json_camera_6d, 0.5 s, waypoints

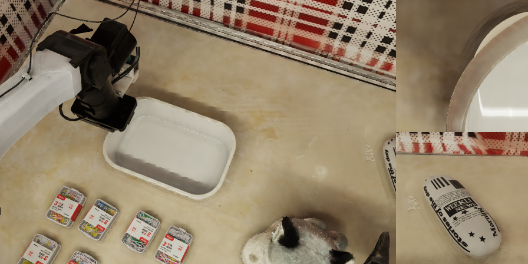R 352 195 651, 39 -73 57, 92 33 -21, 90. L -165 -16 795, 3 37 93, 93 33 -16, 6. Camera 787, -1 -41 -91
{"right": {"position": [0.352, 0.195, 0.651], "rotation": [0.035, -0.601, -0.798, 0.921, 0.329, -0.208], "gripper": 0.090}, "left": {"position": [-0.165, -0.016, 0.795], "rotation": [0.370, -0.868, 0.331, 0.929, 0.333, -0.164], "gripper": 0.006}}

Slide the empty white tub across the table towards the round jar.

{"right": {"position": [0.351, 0.195, 0.651], "rotation": [0.035, -0.601, -0.799, 0.921, 0.329, -0.208], "gripper": 0.090}, "left": {"position": [-0.103, 0.017, 0.783], "rotation": [0.339, -0.871, 0.355, 0.941, 0.311, -0.136], "gripper": 0.000}}
